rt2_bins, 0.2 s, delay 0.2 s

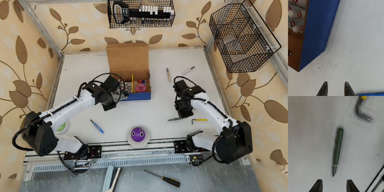R 168 -254 85, 3 -2 -100, -97 -24 -2, 32. L 246 143 117, 30 0 -95, -91 -31 -28, 24. Camera -141 -33 889, 48 -2 -88, -6 -100 -1

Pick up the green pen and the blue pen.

0 134 132 126 135 123 127 168 115 139 124 139 134 102 187
